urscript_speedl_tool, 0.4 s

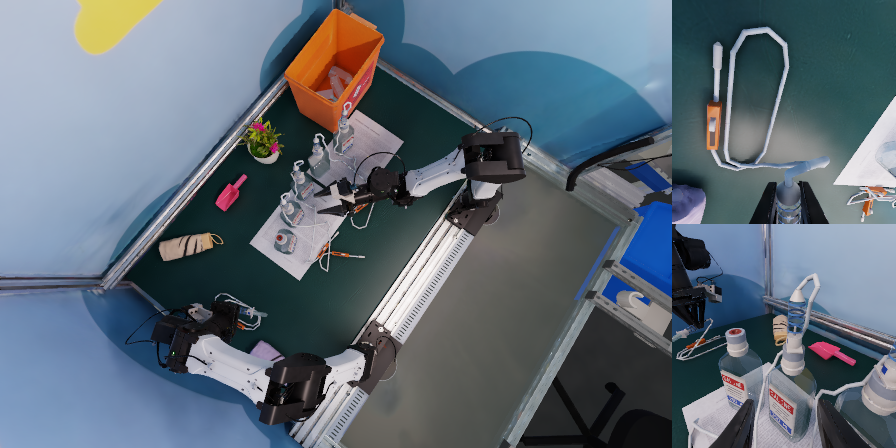R -45 770 198, -98 7 -20, -21 0 98, 41. L -290 847 -100, 8 96 25, 18 -26 95, 17. Camera 941, 0 98 18, 100 0 0

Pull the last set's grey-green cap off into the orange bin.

speedl(in_tool([0.045, -0.129, 0.000, 0.02, 0.03, 0.00]), a=5) # right
rq_move(144) # right
speedl(in_tool([-0.083, 0.073, -0.057, -0.39, 0.06, -0.21]), a=5) # left
rq_move(255) # left
